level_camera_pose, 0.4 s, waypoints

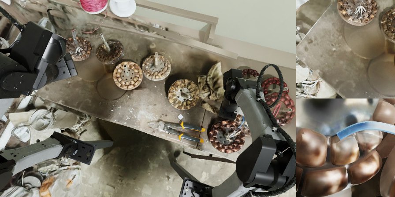R 366 722 111, 33 92 -22, -41 -7 -91, 49. L -284 458 213, -27 83 49, 93 10 34, 87. Camera 762, 0 97 24, 100 -1 0
R591681278533592478459493409049 L429615303473583549593510534087

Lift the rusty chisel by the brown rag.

R594685279534593484460499408048 L429615303474583549594510533088
